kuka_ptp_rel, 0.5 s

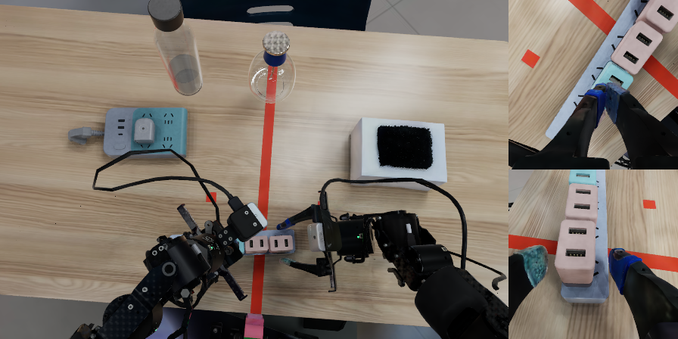R joints 29 29 -67 41 -22 43 59, 210 -38 54, -12 91 -41, 99 13 0, 49. L joints 2 -22 33 110 -16 -14 71, 204 50 86, 24 -28 -93, -77 -64 -1, 0. Camera 158 18 769, 25 0 -97, 7 -100 2

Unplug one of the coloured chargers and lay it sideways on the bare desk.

R: PTP_REL {A1 0.04, A2 0.15, A3 -0.03, A4 0.25, A5 -0.05, A6 0.08, A7 0.23}
R: GRIP(14.1)
L: PTP_REL {A1 0.03, A2 0.03, A3 0.05, A4 -0.02, A5 -0.01, A6 0.08, A7 -0.04}
